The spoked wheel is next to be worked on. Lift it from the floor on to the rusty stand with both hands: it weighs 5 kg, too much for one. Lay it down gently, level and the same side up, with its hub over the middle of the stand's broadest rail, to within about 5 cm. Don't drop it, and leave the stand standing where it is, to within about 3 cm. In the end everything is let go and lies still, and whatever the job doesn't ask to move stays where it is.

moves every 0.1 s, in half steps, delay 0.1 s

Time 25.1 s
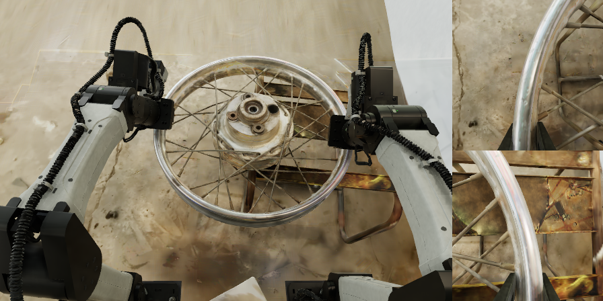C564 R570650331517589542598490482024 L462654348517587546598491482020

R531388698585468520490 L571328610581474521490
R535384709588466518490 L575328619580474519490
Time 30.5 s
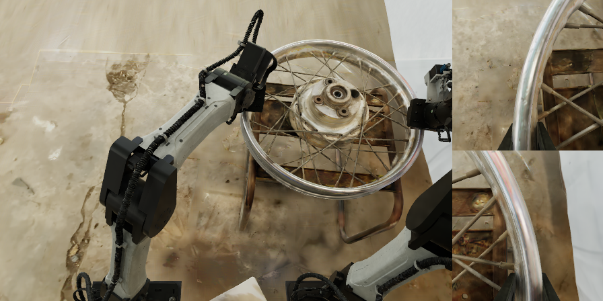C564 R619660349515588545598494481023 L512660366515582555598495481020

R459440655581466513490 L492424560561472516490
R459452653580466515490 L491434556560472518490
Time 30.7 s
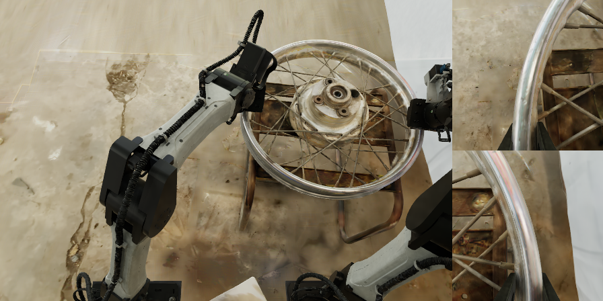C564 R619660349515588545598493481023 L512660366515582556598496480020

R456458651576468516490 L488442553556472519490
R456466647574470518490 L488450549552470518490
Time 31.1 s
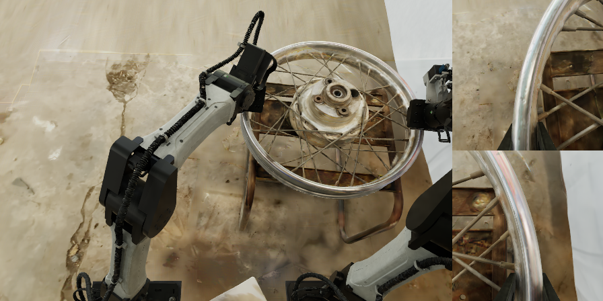C564 R619660349514588546598493483023 L512660367515581557598496479020

R455482641568472521490 L485466543546472521490
R455482641568472521490 L485466543546470521490
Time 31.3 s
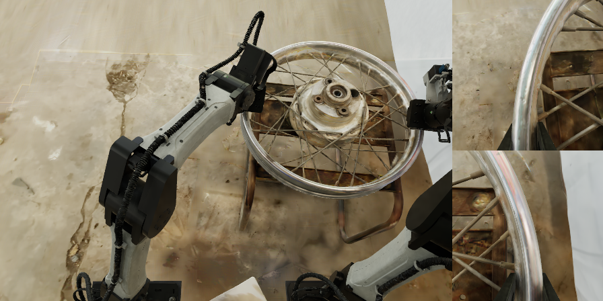C564 R619660349514588546598493483023 L512660367515581557598497479020

R455482641568472521490 L485466543546470521490
R455482641568472521490 L485468543546470521490
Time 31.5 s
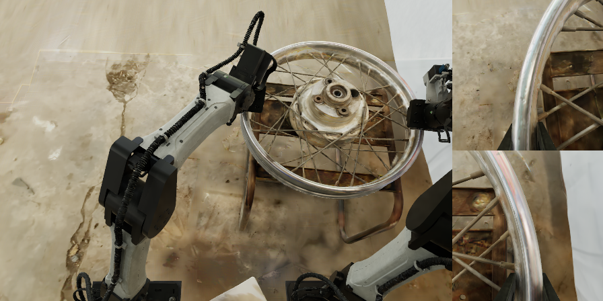C564 R619660349514588546598493483023 L512660367515581557598497479020

R455482641568472521490 L485468543546470521490
R455484641568472521490 L485468543546470521490
R455484641568472521490 L485468543546470521490
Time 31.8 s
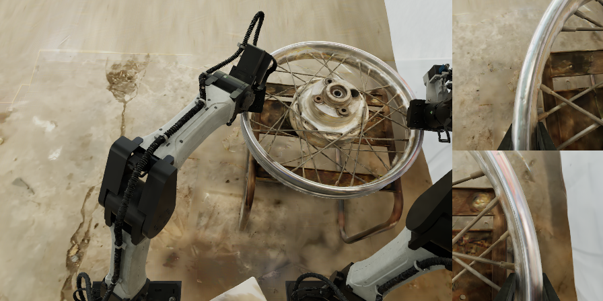C564 R619660349515588546598493483023 L512660367515580557598497479020

R455484641568472521490 L485470543546470521490
R455484641568472521490 L485470543544470521490
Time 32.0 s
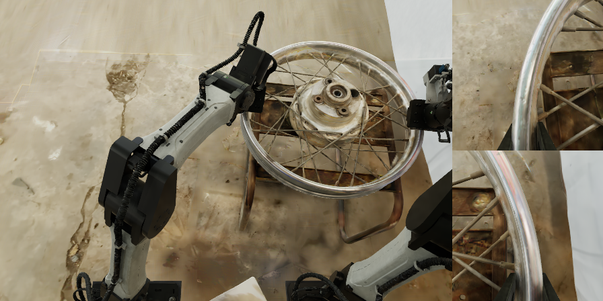C564 R619660349515588546598493483023 L512660367515580558598497479020

R455484641568472521490 L485470543544470521490
R455484641568472521490 L485470543544470521490
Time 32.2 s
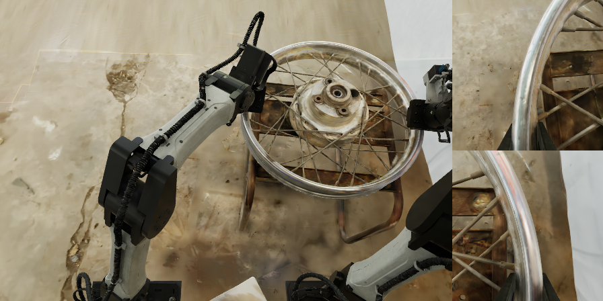C564 R619660349515587546598493483023 L512660367515580558598497479020

R455484641569472523490 L485470543544470521490
R455484641569472523490 L485470543544470521490
R455484641568472521490 L485470543544470521490
R455484641568472521490 L485470543544470521490
R455484641569472523490 L485470543544470521490
R461486620558476519490 L488474536537476518490
R470486598547480514490 L489478530531480515490
R478488577538484512490 L492482524524484512490
R485488557528488510490 L493488517518488509490
R487490545522490509514 L496490513513492506517
R493490532515492506513 L498492511509494505517
R496488523513494504514 L495492505507494507517
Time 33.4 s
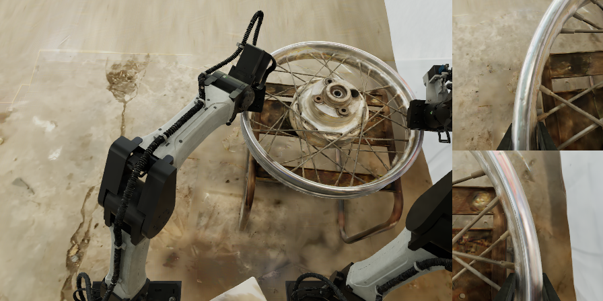C564 R620657348518587546598488484029 L513658368518578560597494478029

R486530523508498521500 L476534480490492516500
R475592518496498537505 L467568461477492522505
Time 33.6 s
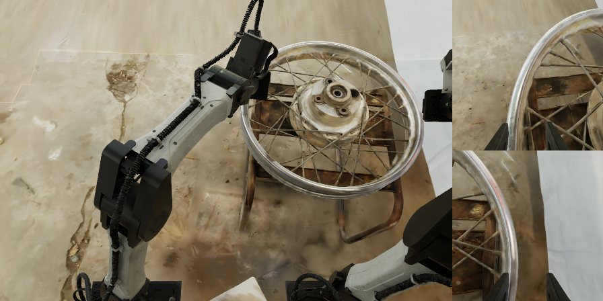C564 R623643346530581551595475483037 L517647372526569567596489474037

R471622519489498546500 L451604449467488532500
R465606522494498550510 L442610443462484537511
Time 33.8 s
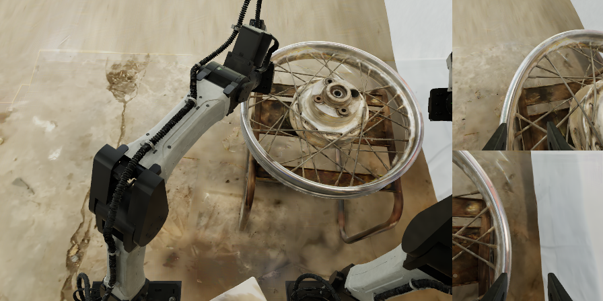C564 R623641344532581548595472484040 L519641372532565569594485470040

R462582529502498548509 L437602438462482539509
R459556521508498549525 L428584419462480541524
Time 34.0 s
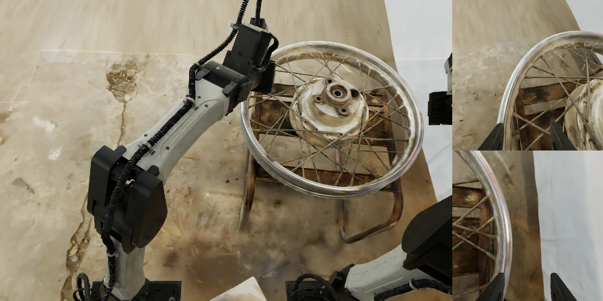C564 R623641341532584544595472485047 L519640371533564569594484469048

R455538512510498549521 L423570403462480541520
R456532503510498549535 L419570392460478541535
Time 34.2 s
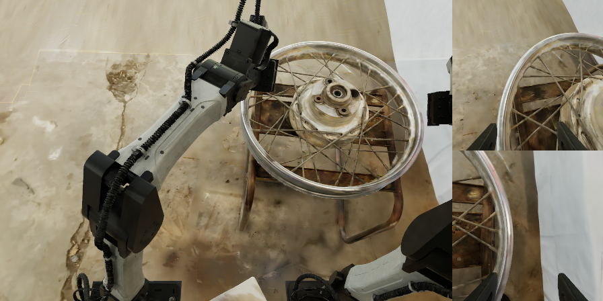C564 R622638339532584544595471485064 L519635368535563569593484468064

R456534503510496549524 L414586387459476543525
R455552512509496551513 L413616393453474546513
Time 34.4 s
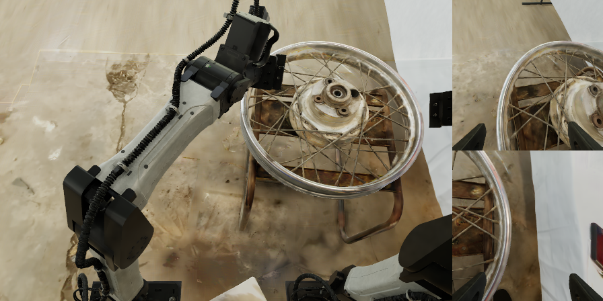C564 R621631334534583544594470484087 L518624363538560571592483466087

R457564519509496553500 L413644403450474551500
R464578538509494553500 L417664427448472551500
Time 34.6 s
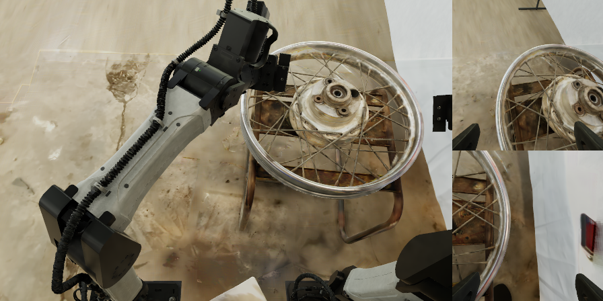C564 R619626328535583544594469483093 L518618356540558571591481464093

R470586552509494553500 L419674442448472553500
R477592567511494553500 L422678456450470553500
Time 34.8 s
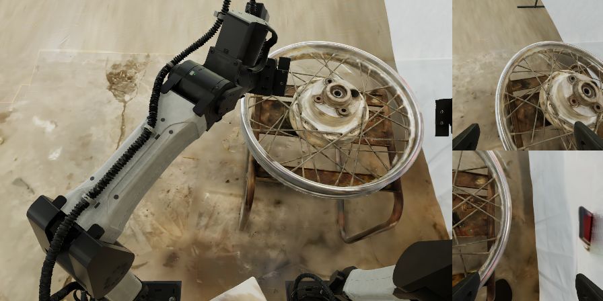C564 R618624325535583543594469484093 L517616353540559570591481464093

R478596575513496553500 L425678462452470553500
R481594578515496552500 L427674465454472550500
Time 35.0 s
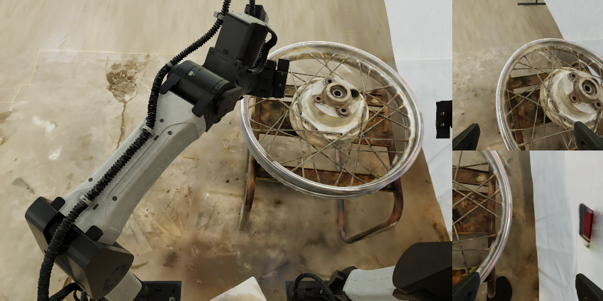C564 R618624324534584542594470484093 L516617352539561569592481464093

R481594578514496550500 L428670467456472550500
R481594580514496550500 L428670467456472550500
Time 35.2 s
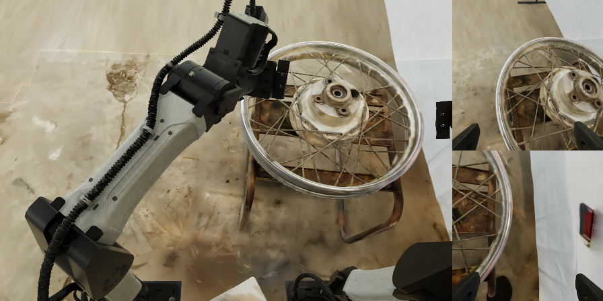C564 R617624324534584542594470484093 L516617352539561569592481464093

R481594580514496550500 L428670467456472550500
R479592581514496550500 L428658469460472549500
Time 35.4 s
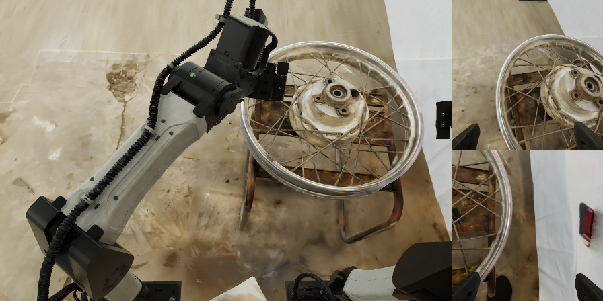C564 R618624324534584542594470484093 L516620351538563568592481466093

R479592579514494548500 L433632477467476544500
R478582577513492544500 L440606484474480539500
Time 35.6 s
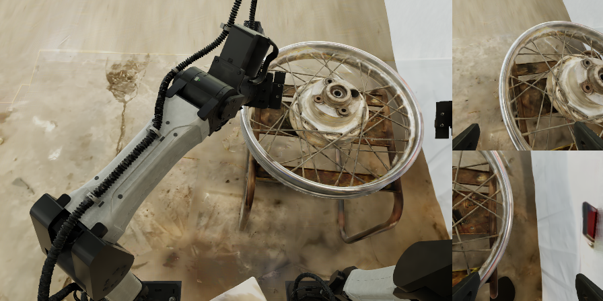C564 R618627325532585542595473483093 L514627349533569565594484470093

R479560566514492538500 L449576486481484534500
R477534557517490530500 L458546489488488526500
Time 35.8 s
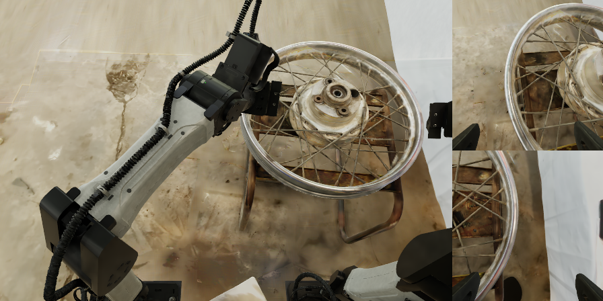C564 R618633327527587541596479481093 L512634349526575561596488474093

R475518543514490524500 L466522489493492519500
R475510531511488518500 L476510492496496513500
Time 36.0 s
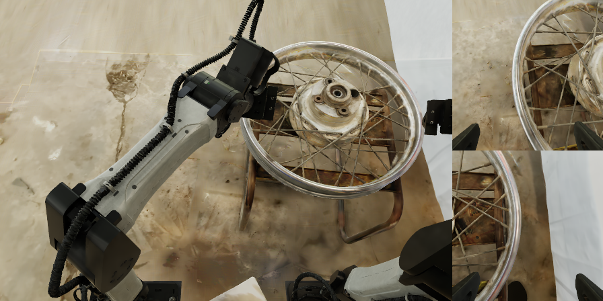C564 R618635330523587543597484480093 L509637348520577560597493477093

R475504520509490515500 L487506494497498509500
R478500514506490511500 L493502497
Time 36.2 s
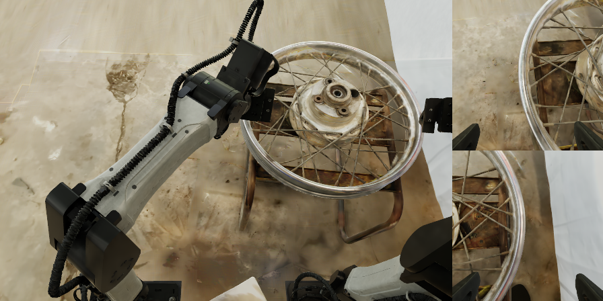C564 R617636332520587545597487481093 L507638348516579560598496479093

R483498509505492507500
R489500506503494506500
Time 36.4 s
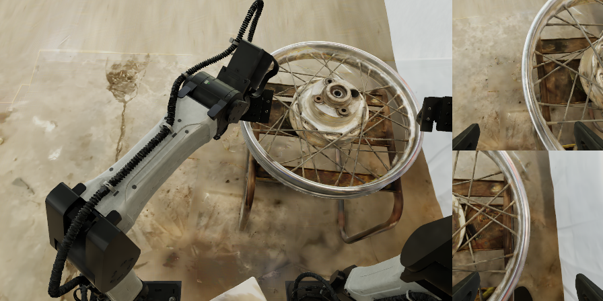C564 R616636333517587547598490483093 L507639347515579559598497479093

R494500501 L504496501
L504498501
